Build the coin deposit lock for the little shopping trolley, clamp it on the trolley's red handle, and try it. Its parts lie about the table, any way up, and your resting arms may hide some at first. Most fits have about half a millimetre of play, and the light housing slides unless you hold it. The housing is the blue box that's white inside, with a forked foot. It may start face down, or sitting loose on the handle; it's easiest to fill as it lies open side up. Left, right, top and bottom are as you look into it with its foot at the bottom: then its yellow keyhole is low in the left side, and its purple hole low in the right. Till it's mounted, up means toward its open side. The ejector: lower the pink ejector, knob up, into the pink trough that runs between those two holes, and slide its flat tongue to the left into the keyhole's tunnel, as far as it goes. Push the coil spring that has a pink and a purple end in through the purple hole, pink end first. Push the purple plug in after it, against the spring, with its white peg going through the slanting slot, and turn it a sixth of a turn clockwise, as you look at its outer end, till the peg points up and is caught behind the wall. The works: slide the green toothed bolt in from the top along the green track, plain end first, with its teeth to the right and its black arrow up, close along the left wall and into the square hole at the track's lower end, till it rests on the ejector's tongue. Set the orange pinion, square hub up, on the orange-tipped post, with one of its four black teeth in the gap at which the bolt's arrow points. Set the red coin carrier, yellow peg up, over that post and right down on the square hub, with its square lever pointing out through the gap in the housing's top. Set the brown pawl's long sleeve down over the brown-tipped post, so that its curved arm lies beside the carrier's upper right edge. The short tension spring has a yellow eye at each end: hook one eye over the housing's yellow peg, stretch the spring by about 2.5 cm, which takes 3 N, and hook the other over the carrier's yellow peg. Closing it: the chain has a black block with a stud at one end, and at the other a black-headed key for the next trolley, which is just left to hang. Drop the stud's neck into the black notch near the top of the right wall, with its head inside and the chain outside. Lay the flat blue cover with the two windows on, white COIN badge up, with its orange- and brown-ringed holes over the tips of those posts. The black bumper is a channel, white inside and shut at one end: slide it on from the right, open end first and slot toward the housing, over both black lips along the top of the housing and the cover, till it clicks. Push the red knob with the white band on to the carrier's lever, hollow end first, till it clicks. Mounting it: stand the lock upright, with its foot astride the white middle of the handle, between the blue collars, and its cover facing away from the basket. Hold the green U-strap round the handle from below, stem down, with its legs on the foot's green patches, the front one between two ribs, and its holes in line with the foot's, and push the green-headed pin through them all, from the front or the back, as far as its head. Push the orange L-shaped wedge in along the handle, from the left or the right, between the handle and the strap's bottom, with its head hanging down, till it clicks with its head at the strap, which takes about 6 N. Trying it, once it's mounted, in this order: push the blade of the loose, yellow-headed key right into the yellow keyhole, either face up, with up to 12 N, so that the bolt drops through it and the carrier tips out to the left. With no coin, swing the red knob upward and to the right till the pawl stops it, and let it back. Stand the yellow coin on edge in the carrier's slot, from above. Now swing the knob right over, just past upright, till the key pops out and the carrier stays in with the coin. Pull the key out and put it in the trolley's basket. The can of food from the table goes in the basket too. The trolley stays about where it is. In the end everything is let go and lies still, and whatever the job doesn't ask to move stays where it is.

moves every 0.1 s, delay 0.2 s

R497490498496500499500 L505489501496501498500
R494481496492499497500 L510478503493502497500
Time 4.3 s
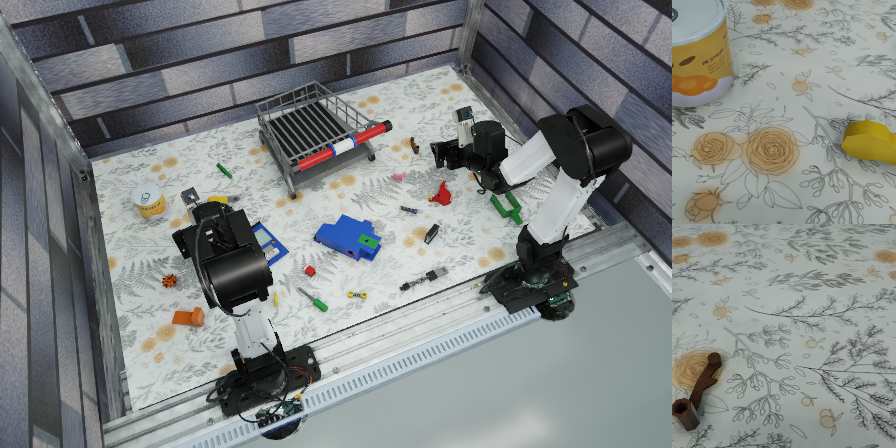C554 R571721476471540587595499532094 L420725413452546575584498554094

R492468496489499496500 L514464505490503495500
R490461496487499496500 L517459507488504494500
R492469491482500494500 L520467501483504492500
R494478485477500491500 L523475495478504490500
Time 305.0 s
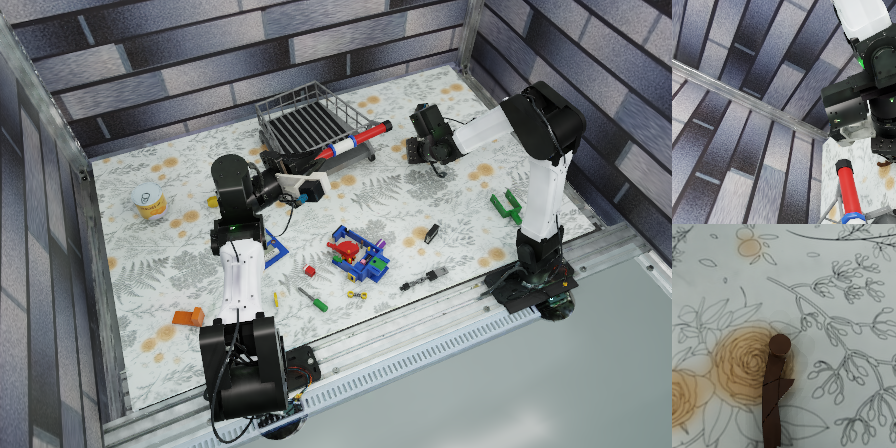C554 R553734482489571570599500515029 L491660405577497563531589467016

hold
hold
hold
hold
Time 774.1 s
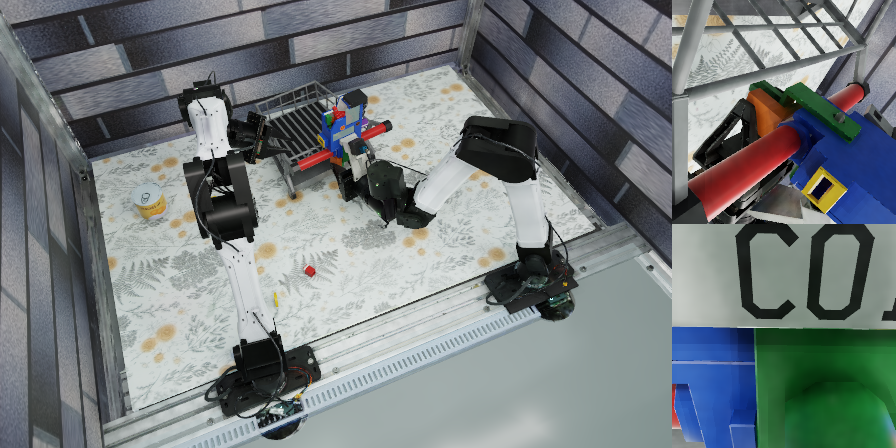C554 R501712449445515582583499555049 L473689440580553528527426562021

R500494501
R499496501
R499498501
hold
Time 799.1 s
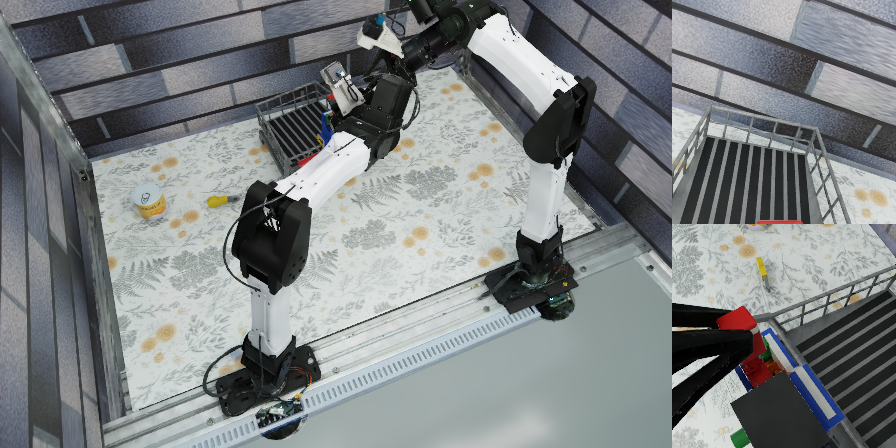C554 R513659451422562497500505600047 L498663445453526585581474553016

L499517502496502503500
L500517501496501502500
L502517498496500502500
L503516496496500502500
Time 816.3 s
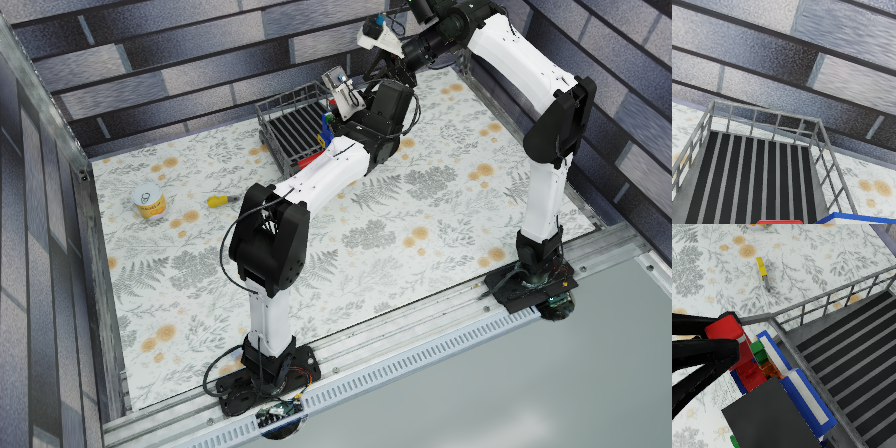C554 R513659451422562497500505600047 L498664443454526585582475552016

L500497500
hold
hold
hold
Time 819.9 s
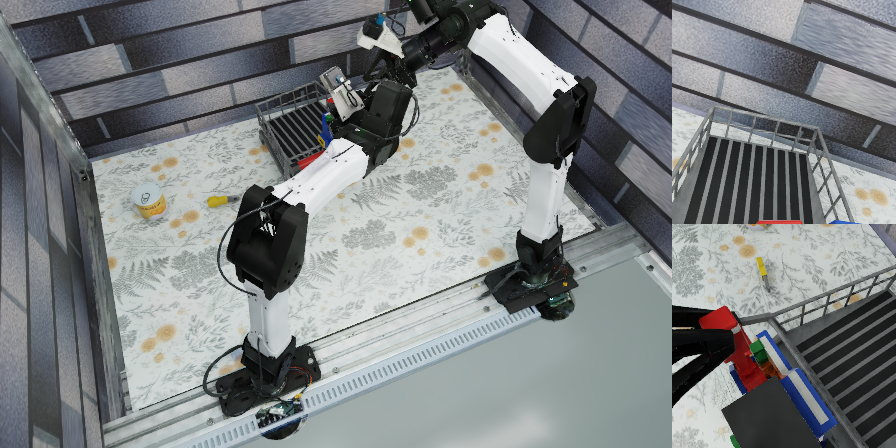C554 R513659451422562497500505600047 L497663443454525585581473552016

hold
hold
hold
L501499500
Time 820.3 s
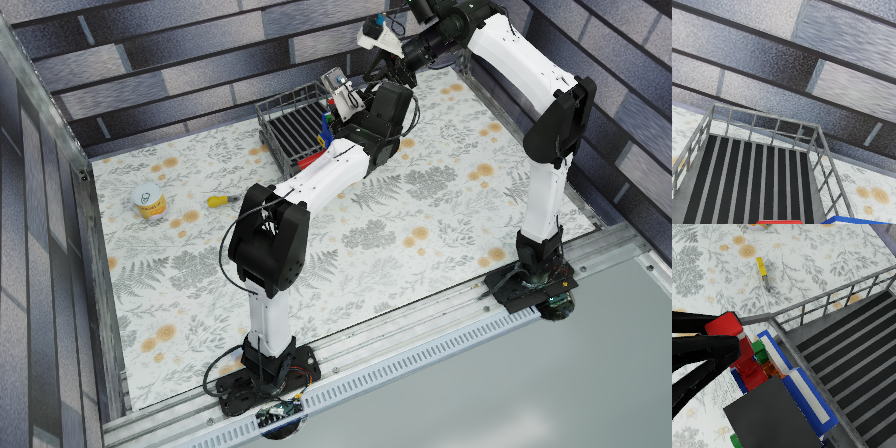C554 R513659451422562497500505600047 L498664443454525585581474552016

L502499499
L503501500500501499500
L503503501
L504505501
L506507501
L505509501
L505510502
L504512502
L503515503
L503515502
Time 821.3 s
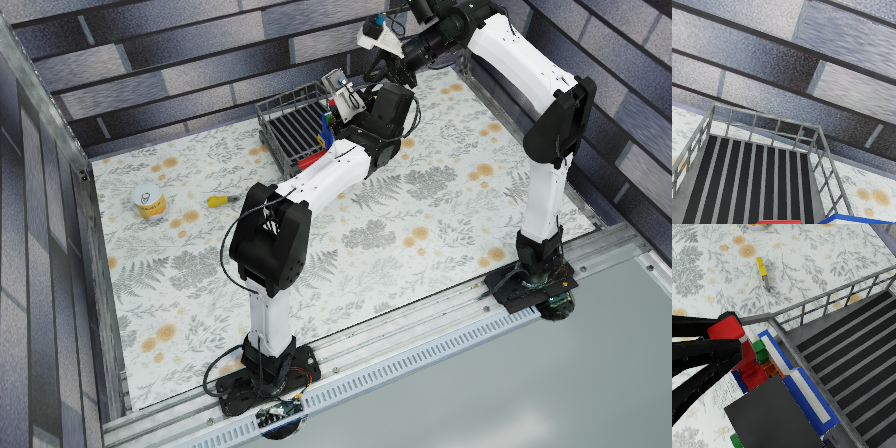C554 R513659451422562497500505600047 L498665444453524585581473553016

L504515502497502500500
L504515502496503500500
L504515502496503501500
L504515501496503501500
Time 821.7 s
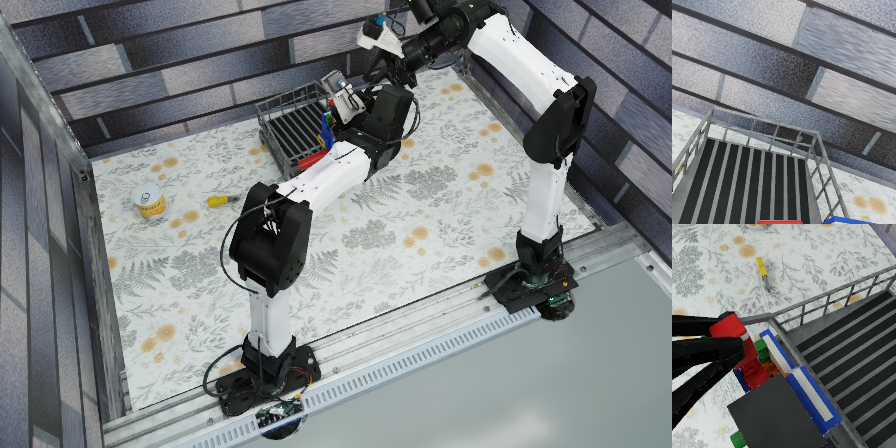C554 R513659451422562497500505600047 L498665444452522585580471553016

L504515502496503501500
L504514501496503501500
L503509501497502500500
L502505500
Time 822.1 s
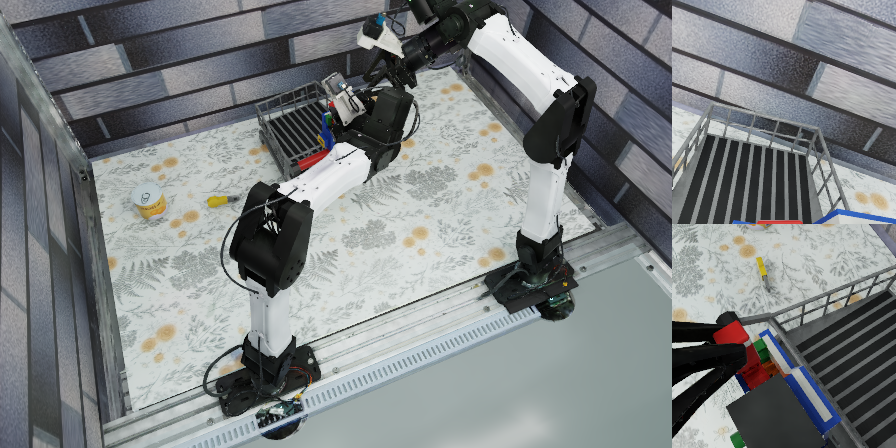C554 R513659451422562497500505600047 L498667444453523585580472552016

L501504500
L501504500
L501504500
L501504500
L501504500
L501502500499501500514
L500500501500500500509
hold
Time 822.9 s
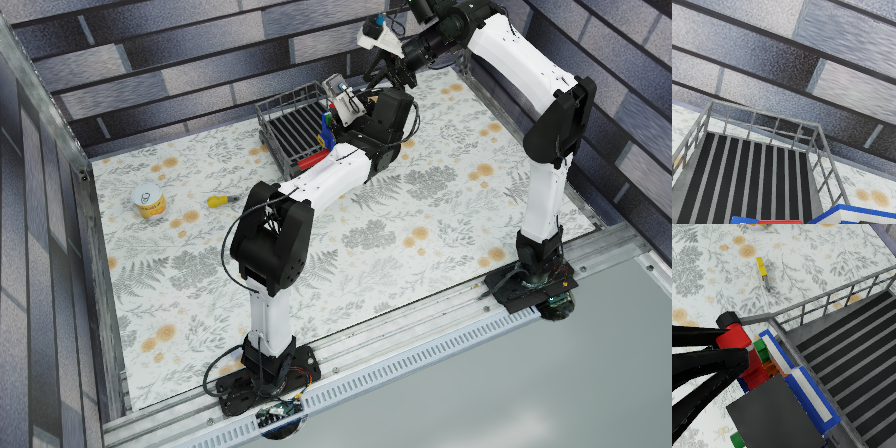C554 R513659451422562497500505600047 L499668444454525585581473552020

L497493500503498500500
L497493500
L497493500
L498494500
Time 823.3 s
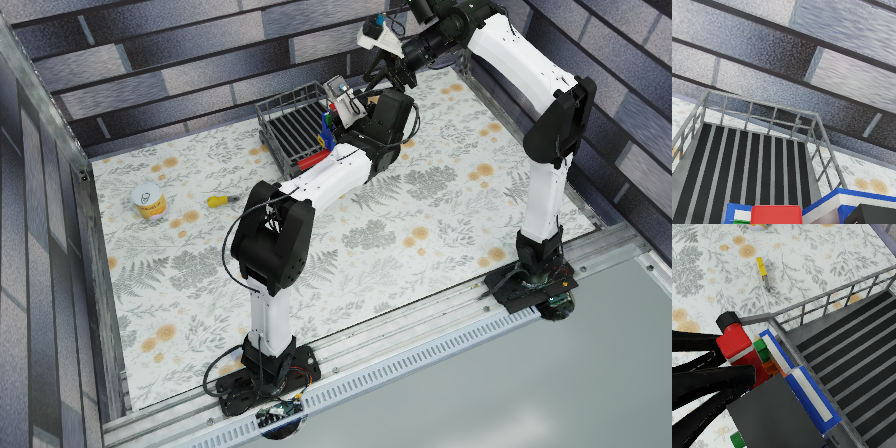C554 R513659451422562497500505600047 L499669444455526585582473551025

L498494500
L498494500
L498494500
L498494500
L498494500
L498494499
L498495499
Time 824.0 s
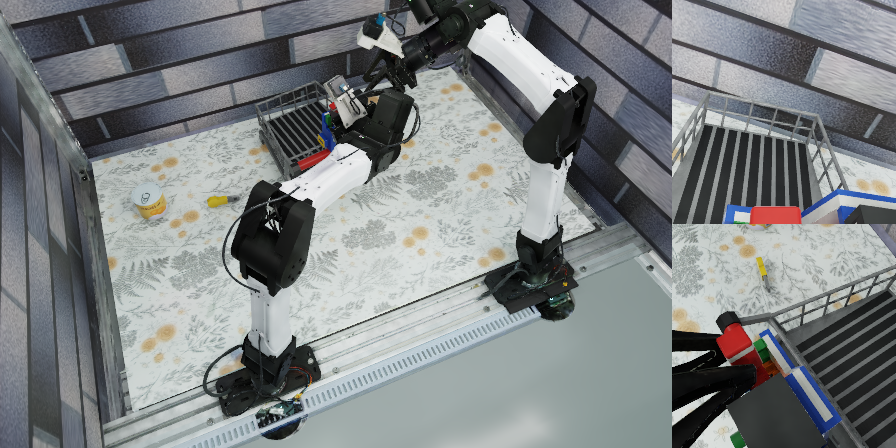C554 R513659451422562497500505600047 L499669444454525585582474551025

L499496499
L499497499
L499497499
L500498499
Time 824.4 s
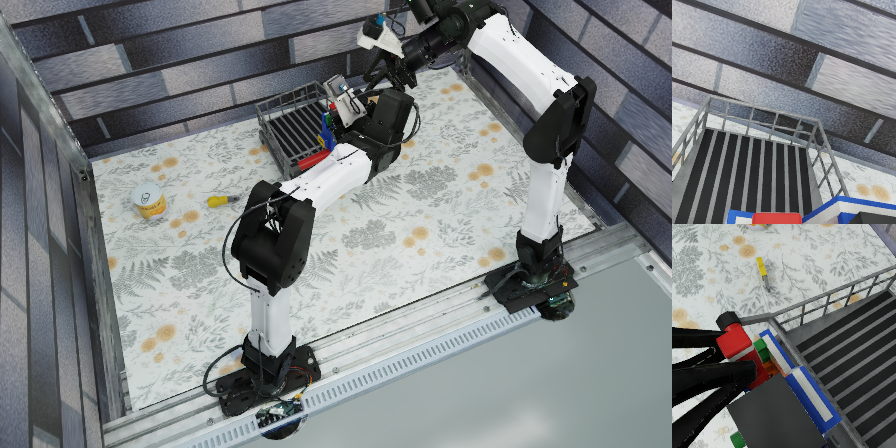C554 R513659451422562497500505600047 L499668445453524585581473552025

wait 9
L505496489
L511493479
L501496468495502504500
L487500462490502508500
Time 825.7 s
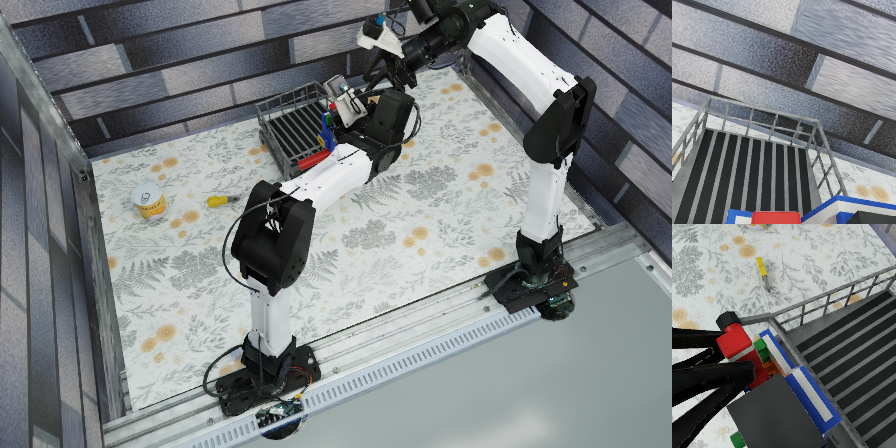C554 R513659451422562497500505600047 L500668443454524586581473551025

L469508469484502513500
L462513479481503516500
L461520490477506519500
L463526495475508520500
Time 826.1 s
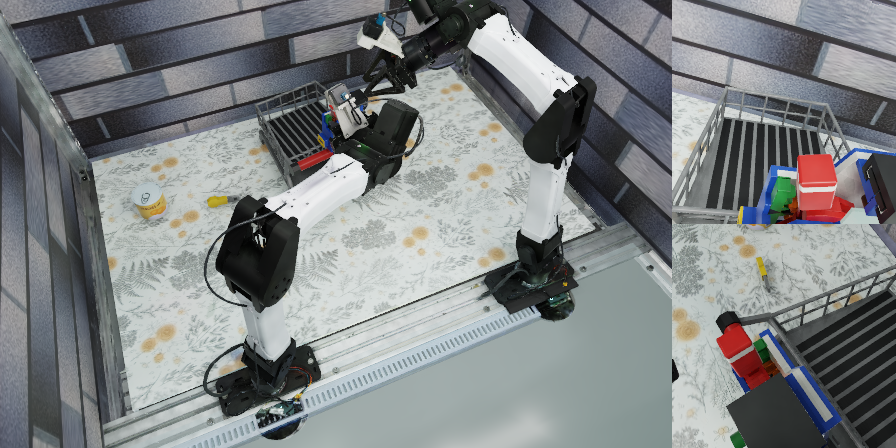C554 R513659451422562497500505600047 L496666432454528585584483551025

L468526497474510519500
L471525497474512517500
L472524497473513516500
L472524497473514515500
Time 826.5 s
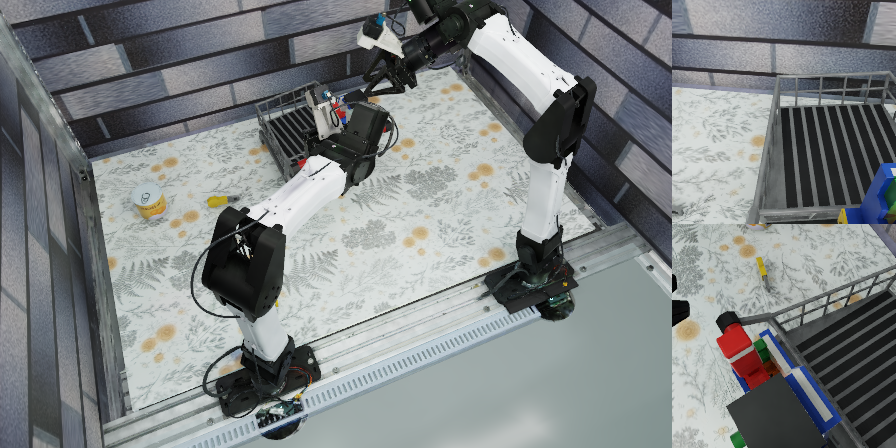C554 R513659451422562497500505600047 L483673431452537579587509548025

R506491490504500495500 L473525497473514514500
R512482480507501490500 L474526497474515513500
R512482480508501490500 L483520497480513510500
R510491479510501486500 L483520496480513509500
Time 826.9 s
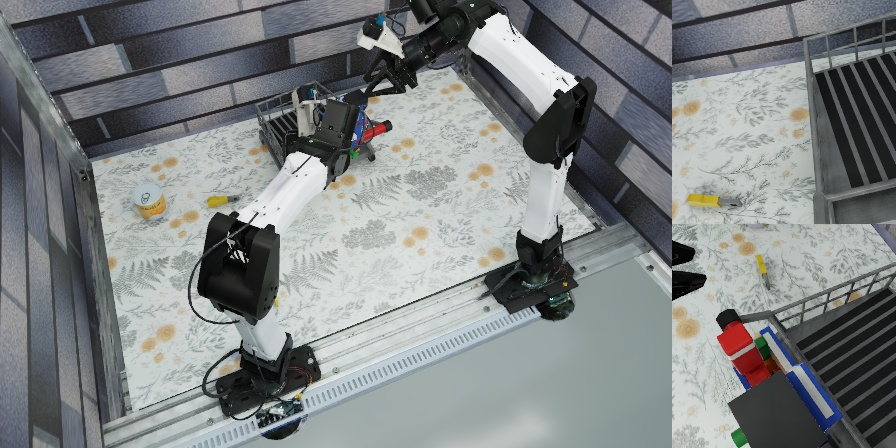C554 R514657449424564499501503600047 L472678431453549573588531536025

R510505481511502482500 L481519497479514508500
R506510481514502479500 L473522497476515508500
R503513484517502478500 L471523497475516508500
R500519490518502478500 L474523498474518507500
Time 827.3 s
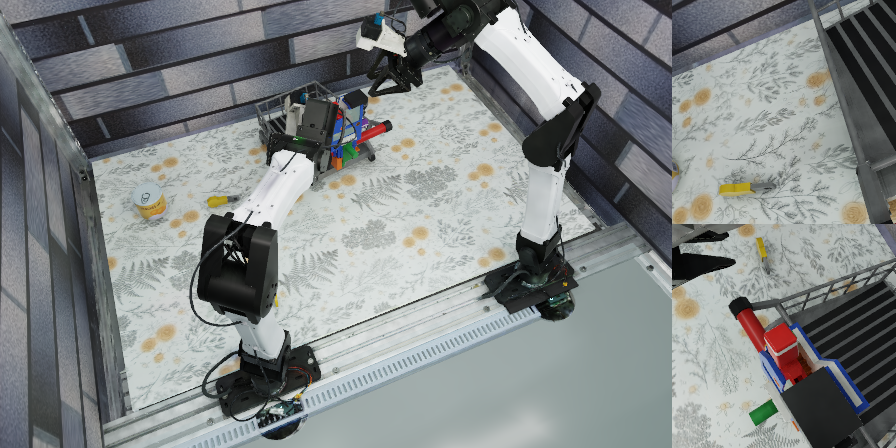C554 R515652441431572505499491600047 L464684430454558567587544521025

R498524495519503478500 L476523499474520506500
R494529499520503478500 L476524501475521505500
R491530501522503479500 L476526501475522503500
R487534504523503481500 L477526500475523502500
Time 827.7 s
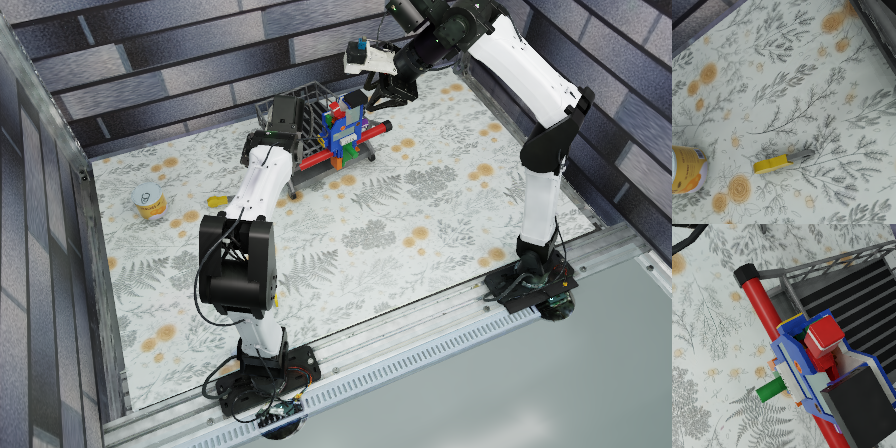C554 R513655434444581518494474596047 L453689428457570557585553498025

R483537507524503482500 L477525501475524500500
R476537513523503486500 L480523500478523498500
R471535517521503490500 L483521500480522497500
R472532518518503492500 L488519499483520496500
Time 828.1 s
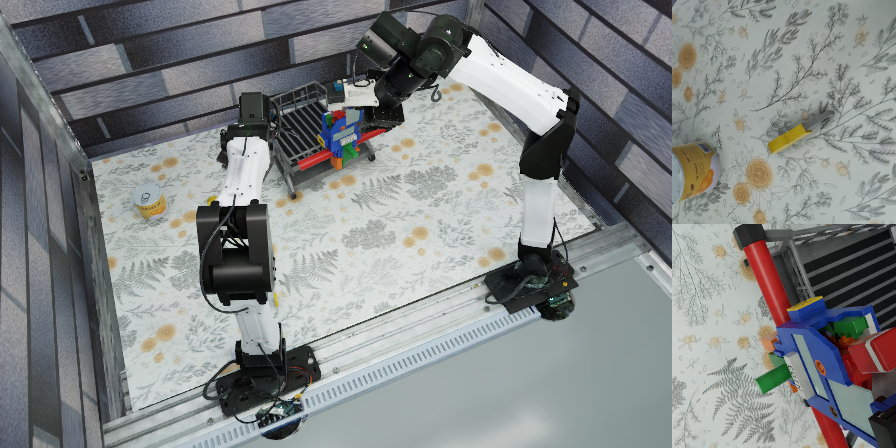C554 R508666431459585533486459590047 L442696427464581546581552472025

R480521517513502495500 L486520499483521495500
R488510513510502498500 L482522498482523493500
R494502510507502500500 L478524497482524491500
R496501507505501499500 L478525497482526489500
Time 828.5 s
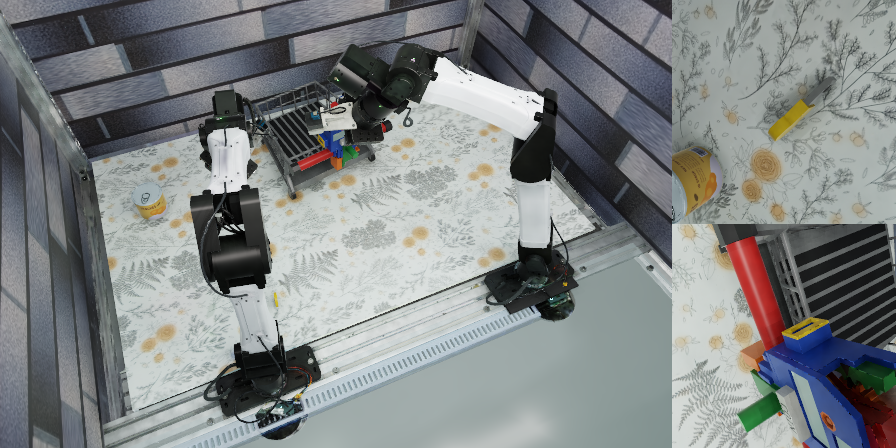C554 R502674434465583543484450585047 L434701427472588538575545451025

R497501505504501499500 L481525496484528486500
R498501504503501499500 L484524496486529484500
R497501503 L486524496488529482500
R498502501 L488524496490529481500
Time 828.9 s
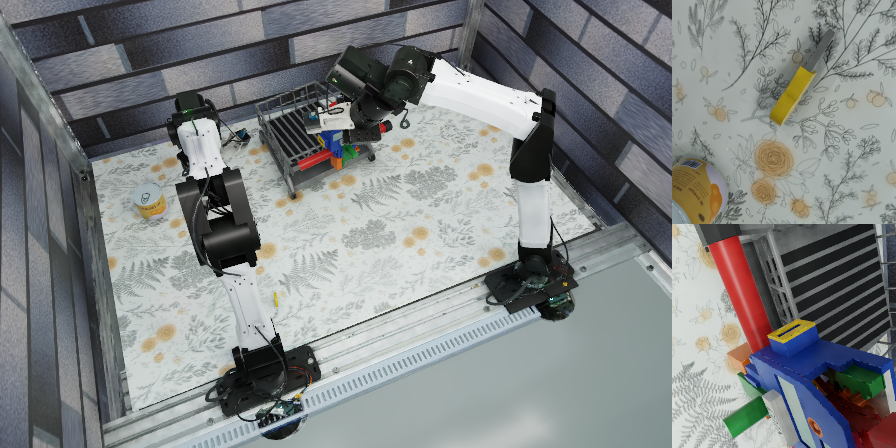C554 R502674435465582546485447583047 L423707427486595527566530431025

R498502501 L491523498494529479500
R498501500 L494522498496528477500
R499500500 L499519502500527476500
L503518506503526475500
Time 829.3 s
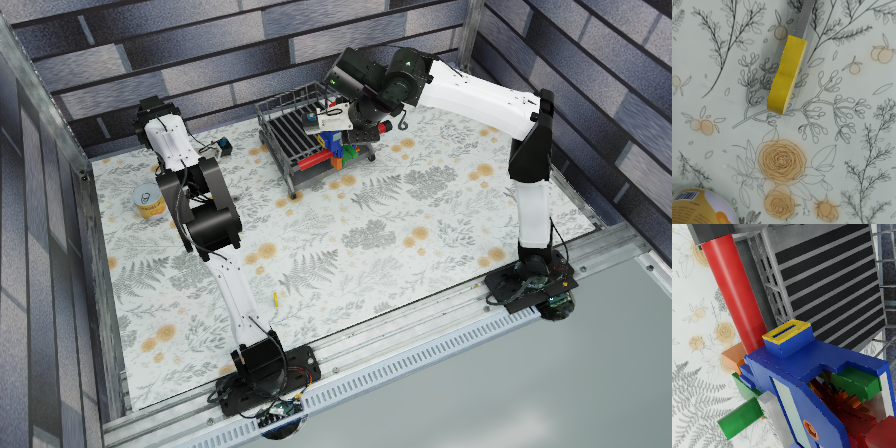C554 R501674435466582547484446583047 L414713428504597522551517416025

R500498500 L513518507503521478500
R500498500 L520517506502515481500
L524515504501510485500
L520512504501506487500
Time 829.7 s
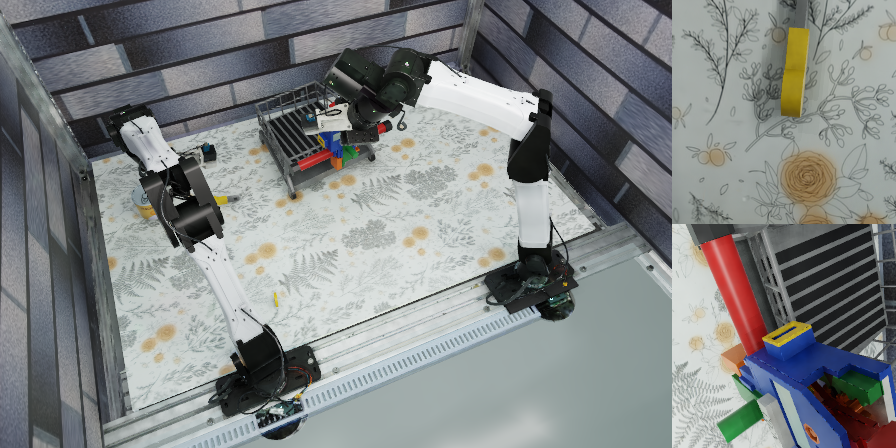C554 R501674435466582547484446583047 L411718431521595522535513407025

L518511505501504489500
L517513506500504489500
L516514507500503490500
L515515507500503490500
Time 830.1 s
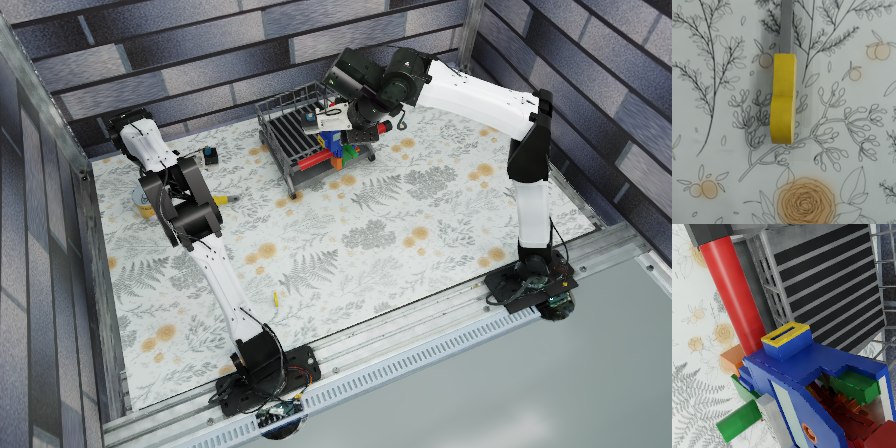C554 R501674435466582547484446583047 L413720432526594522532513406025

L515513507501503491500
L513509506501502491500
L512508504501502492500
L511508502500501492500
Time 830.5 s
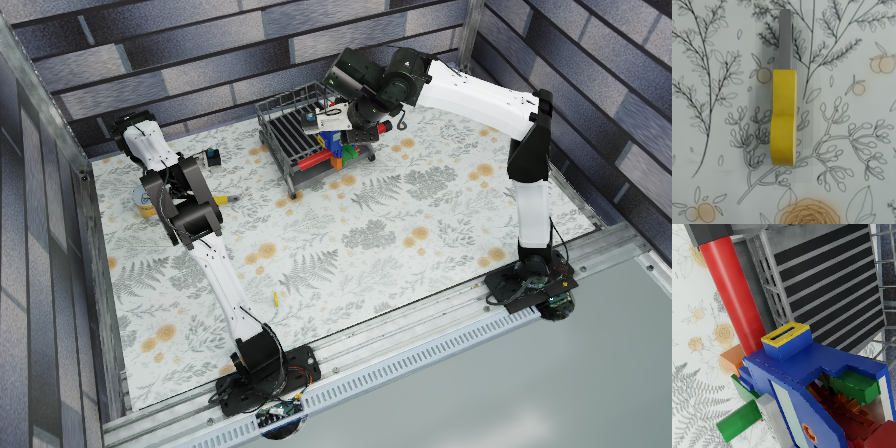C554 R501674435466582547484446583047 L414722433528593522530513406025

L511508502500501492500
L511508501499501492500
L512508500499501491500
L510507500499501492500
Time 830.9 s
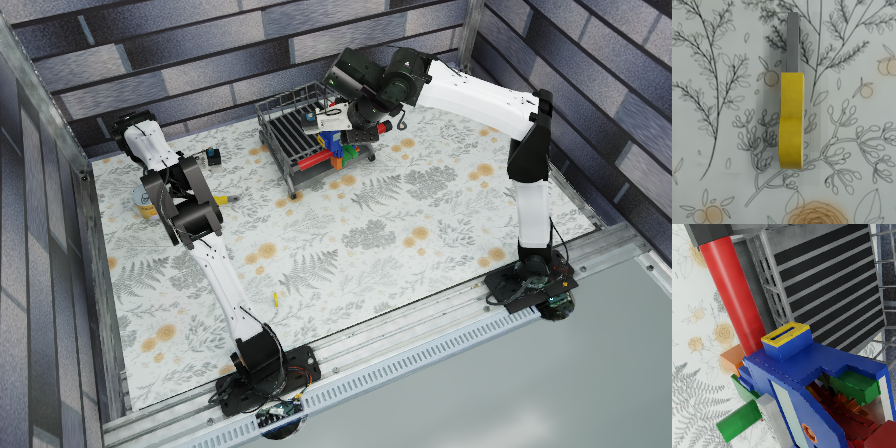C554 R501674435466582547484446583047 L414722434529593523530514406025

L508503499499501495500
L505498499
L502496500
L501496500
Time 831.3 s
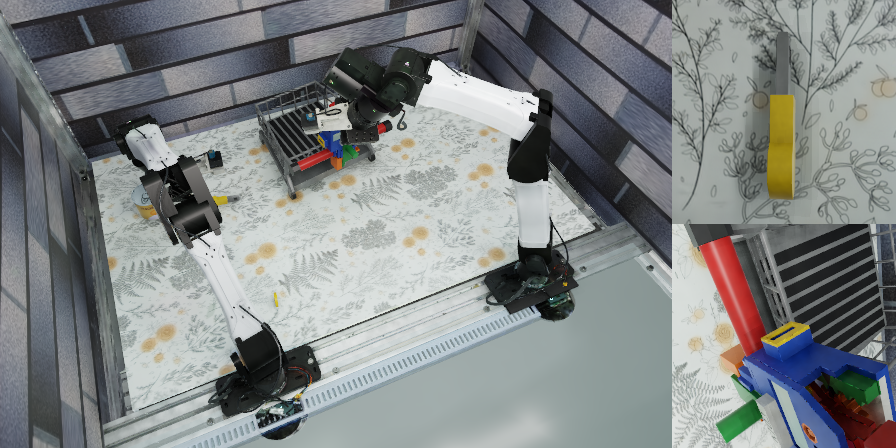C554 R501674435466582547484446583047 L417725434535591522530511405025

L500497500
hold
hold
L503507500496499499500
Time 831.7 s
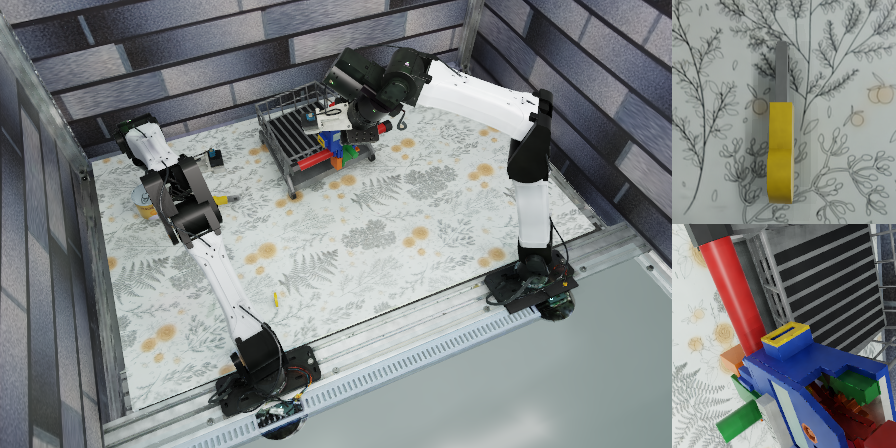C554 R501674435466582547484446583047 L417724434535591522530511405025

L506514500491499497500
L507520503491499497500
L507526502491499497500
L506524499492498497500
L502518500494498499500
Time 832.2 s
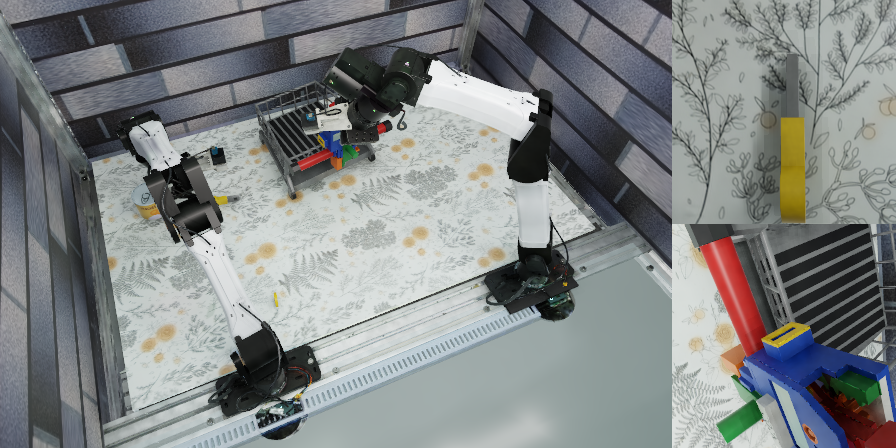C554 R501674435466582547484446583047 L420728436538591517529506404025

L500514501496498500500
L501513499496498500500
L502514498496498500500
L502516498497498500500
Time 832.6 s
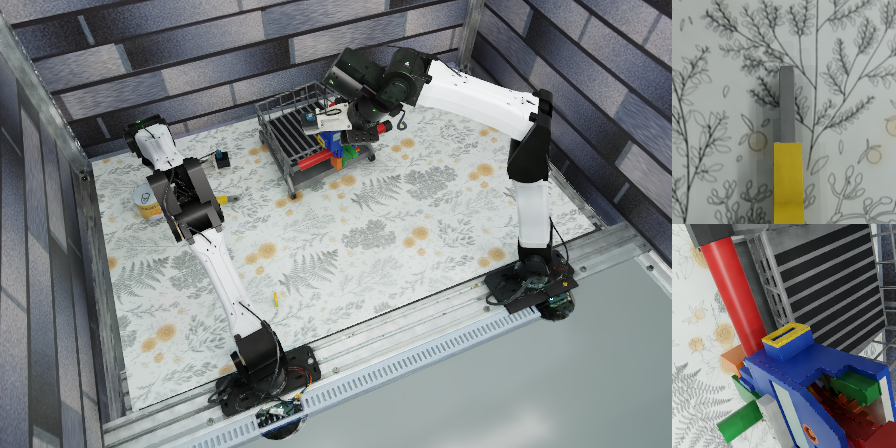C554 R501674435466582547484446583047 L421731437539591515529503404025

L502518498497499500500
L501516497497499501500
L499512499
L498511498
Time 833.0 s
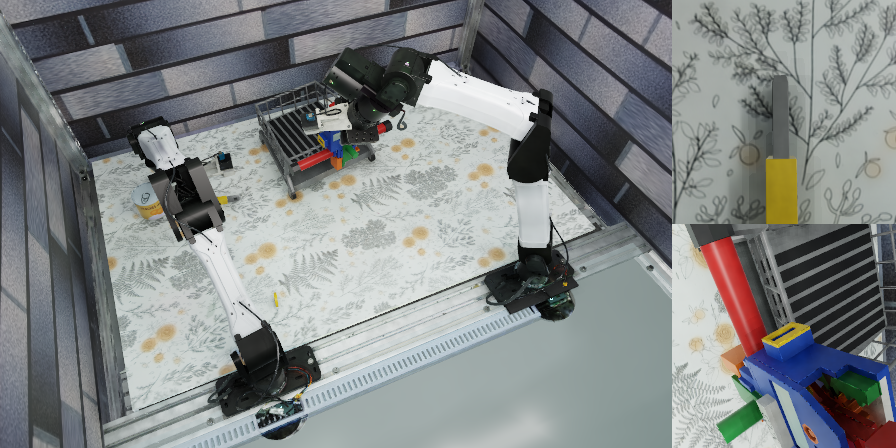C554 R501674435466582547484446583047 L422733436540591514529502404025

L498509498
L497509498498498501500
L498509497498498501500
L498508498
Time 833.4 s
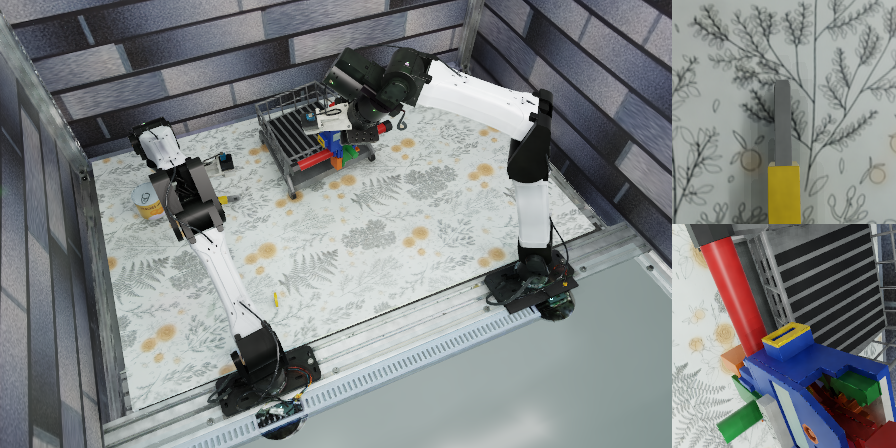C554 R501674435466582547484446583047 L422734437540591514529502404025

L497505499
L497501500
hold
hold
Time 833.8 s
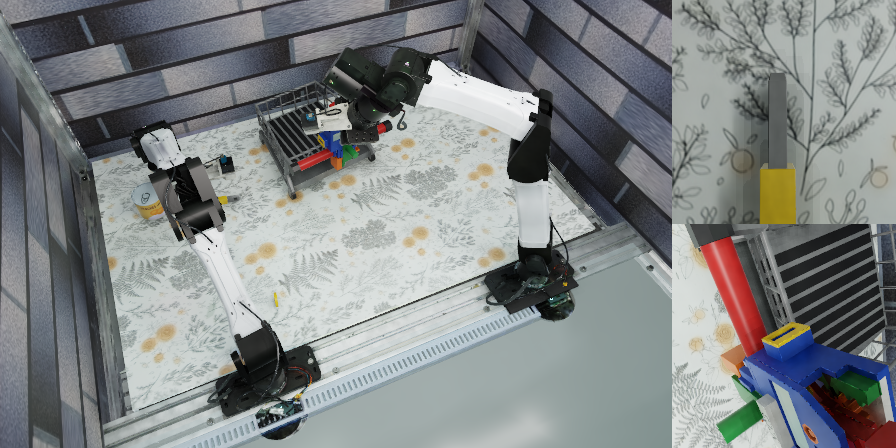C554 R501674435466582547484446583047 L422736436539591513530501405025

hold
hold
L500500499499500499481
L500500499499500499481
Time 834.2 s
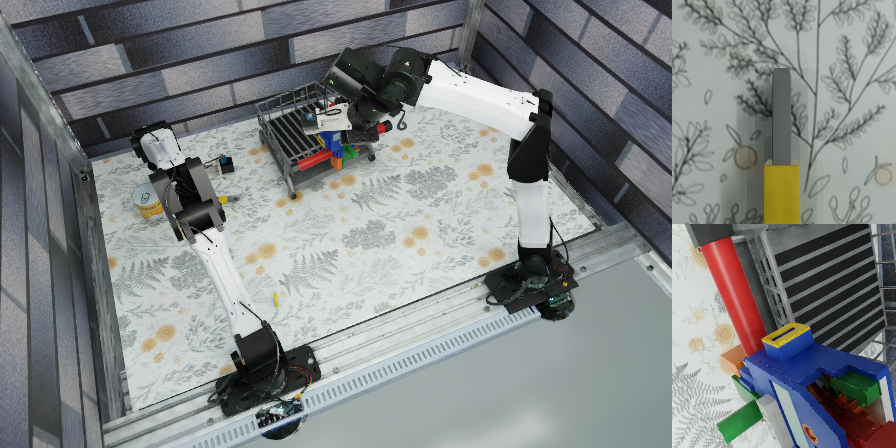C554 R501674435466582547484446583047 L422736436539591513530501405025

L500500500499500500491
hold
hold
hold
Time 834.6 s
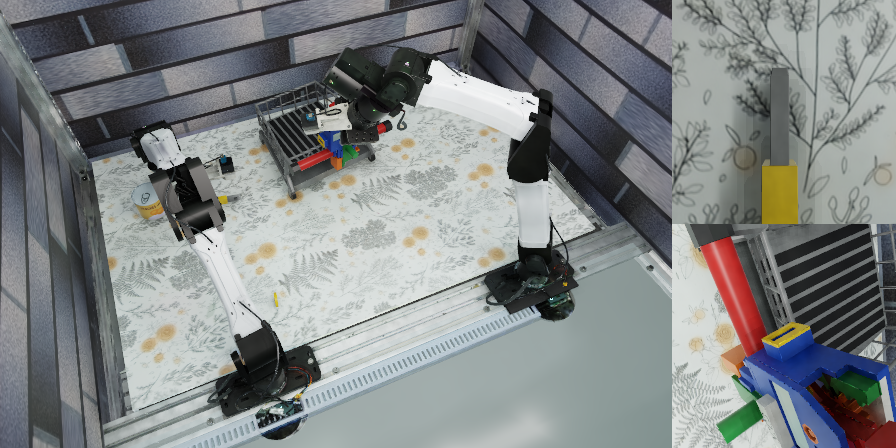C554 R501674435466582547484446583047 L422736436539591513530501405010

hold
hold
hold
hold
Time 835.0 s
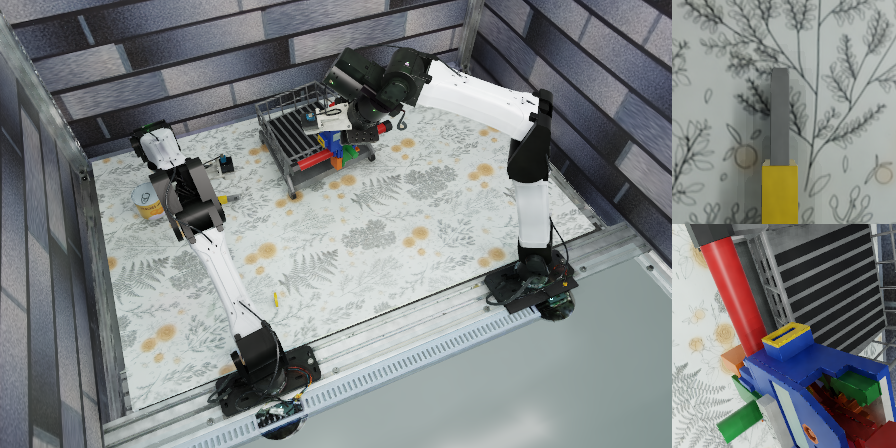C554 R501674435466582547484446583047 L422736436539591512530500405010

L499479498501500500490
L499459496502501501490
L495442488506503506490
L493434479510505511490
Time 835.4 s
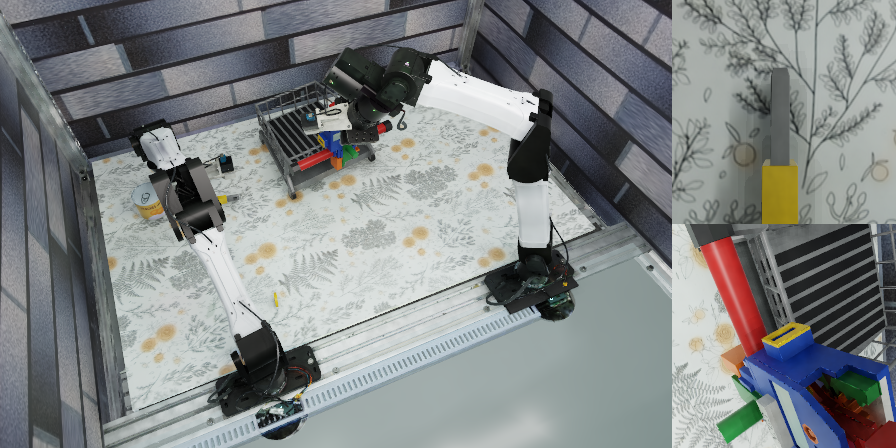C554 R501674435466582547484446583047 L421733436538591512530500405010

L496432477515506516490
L496432483520507520490
L499442495524508522490
L502452503525508522490
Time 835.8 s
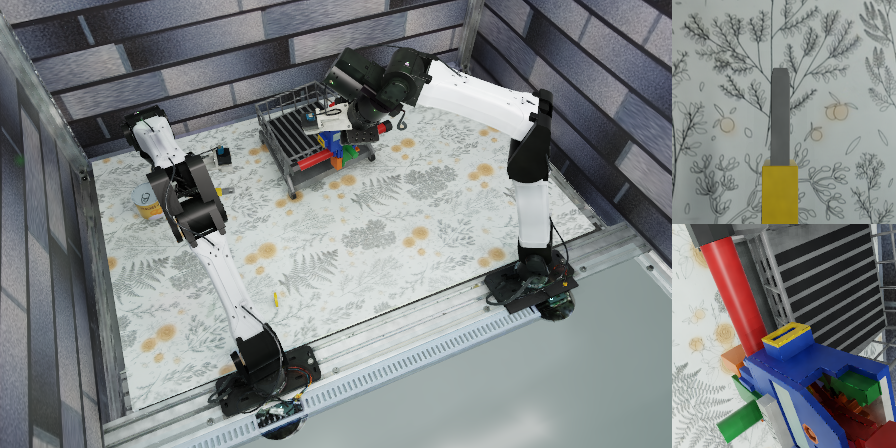C554 R501674435466582547484446583047 L422716429530594518526510404010

L505459507526507522490
L510459511527507522490
L513456513530506521490
L513453515532505520490
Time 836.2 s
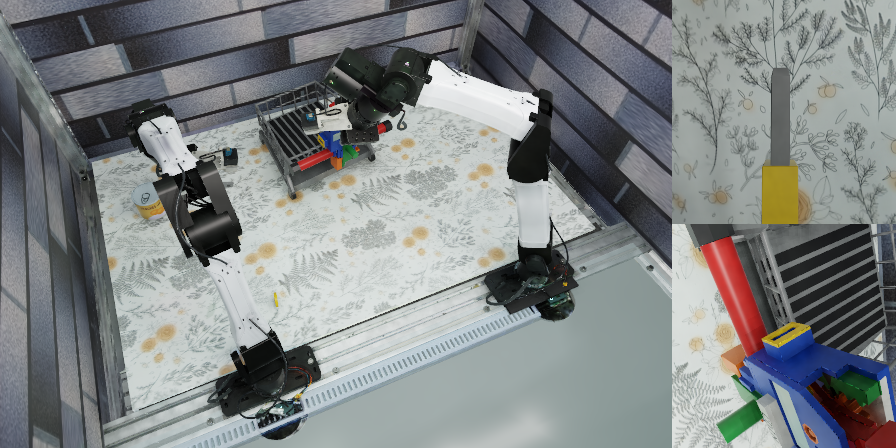C554 R501674435466582547484446583047 L426706425516593532518530406010

L515453515533504519490
L517453515534503518490
L520454515535502516490
L521453514536500514490
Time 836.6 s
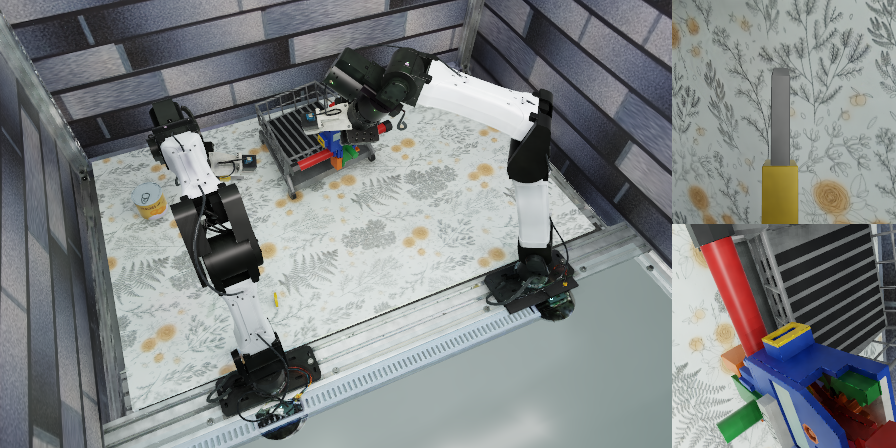C554 R501674435466582547484446583047 L433697424504585553506553415010

L523452513537499512490
L524451512538499511490
L526451511539498509490
L526451510540498507490
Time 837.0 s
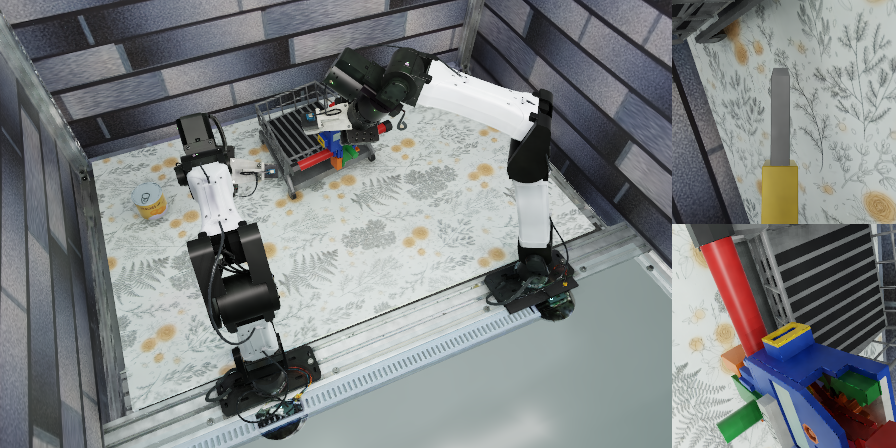C554 R501674435466582547484446583047 L443692424498569572497572431010

L527452508541497505490
L528452507542497503490
L530454506542496500490
L531455505543496498490
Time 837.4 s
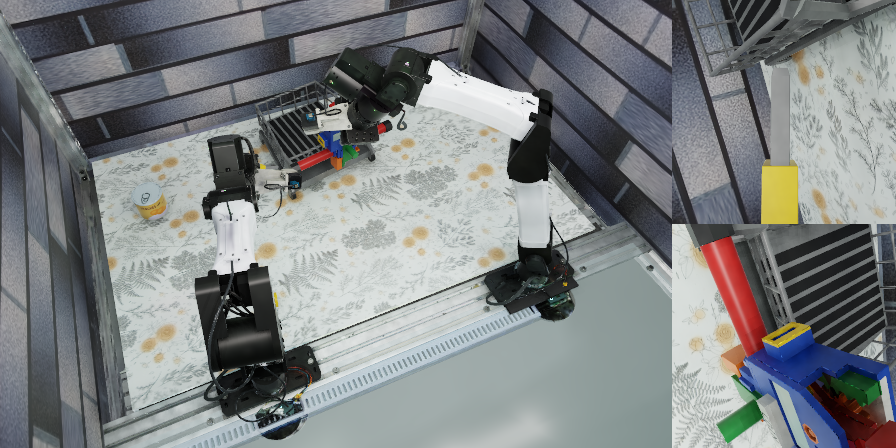C554 R501674435466582547484446583047 L454689423497549587492587451010

L531461507542495496490
L530465509541495495490
L516461509535494495490
L507465512530494494490
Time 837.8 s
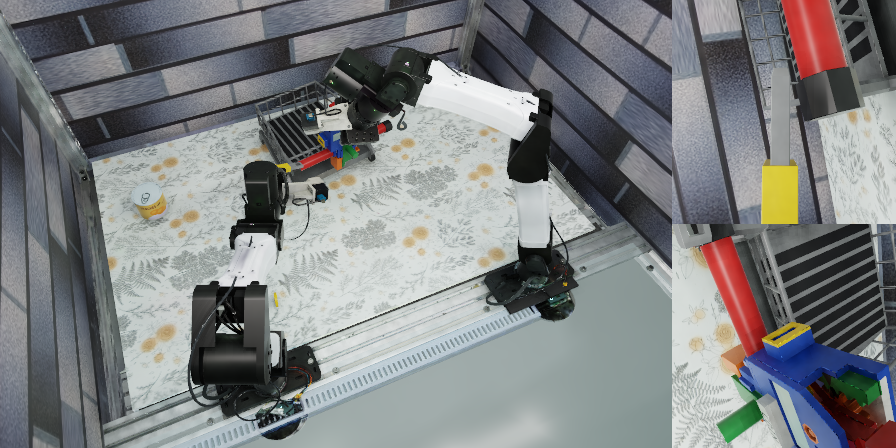C554 R501674435466582547484446583047 L468691425500527596492596473010

L501464513527494494490
L503472513523495495490
L505477508520497496490
L502475506518498496490
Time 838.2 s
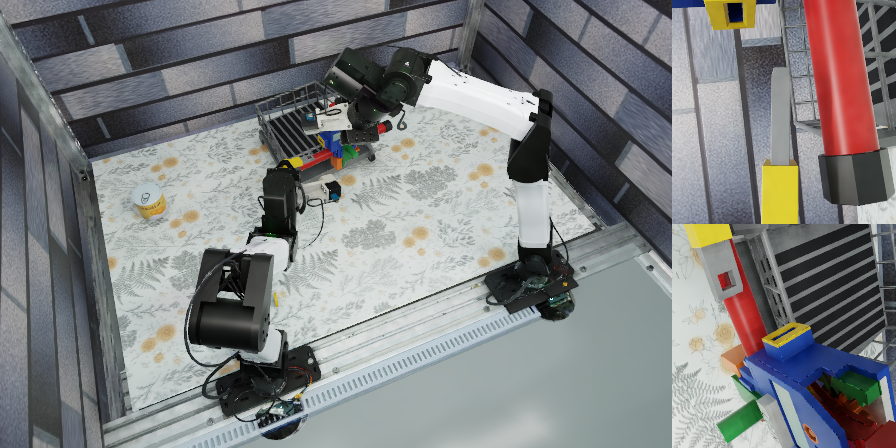C554 R501674435466582547484446583047 L471693430497515599495599485010

L499473505517498496490
L498474504515498496490
L498475504514498497490
L498477505513498497490
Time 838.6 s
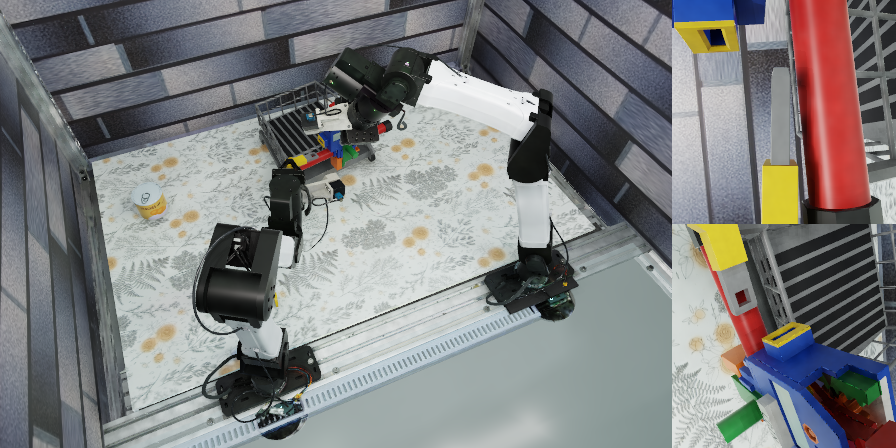C554 R501674435466582547484446583047 L473694433496510599496599490010

L498479506512498497490
L498481506510499498490
L498482503509499498490
L498483501508499498490
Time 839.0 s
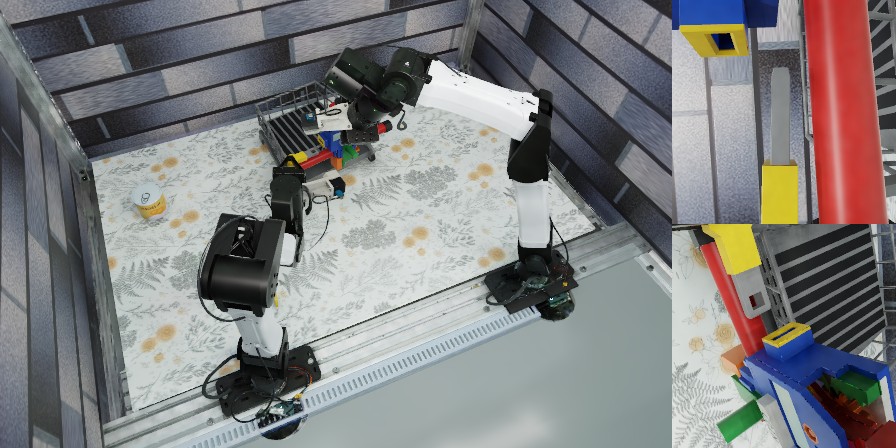C554 R501674435466582547484446583047 L473694435496506600496600494010

L499483499508499498490
L498483499507499498490
L498483499507499498490
L498483499507499498490
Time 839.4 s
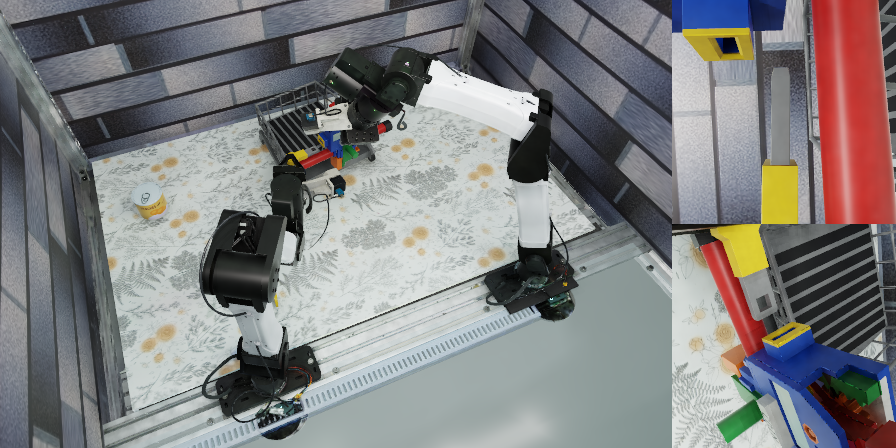C554 R501674435466582547484446583047 L473694435496505600497600495010

L498483499507499498490
L498484499507499498490
L498485499506499499490
L499489499505499499490
L500493499
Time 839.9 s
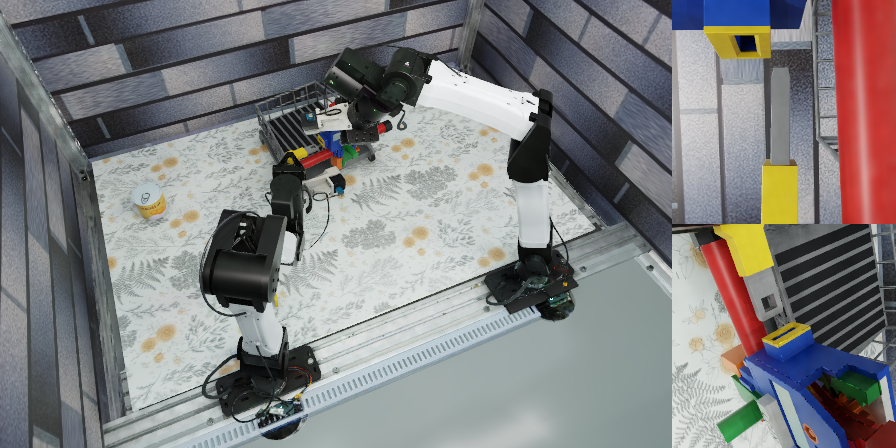C554 R501674435466582547484446583047 L473691436496501600498600499010

L500496499
hold
hold
hold
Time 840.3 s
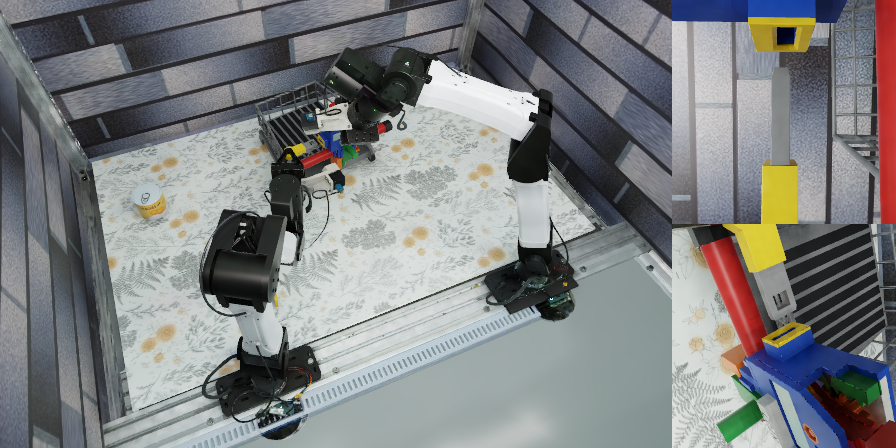C554 R501674435466582547484446583047 L472689436495498600499600502010

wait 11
L503502500
L506502501499501499490
L508502501
L506502501
L503502502
L500502502
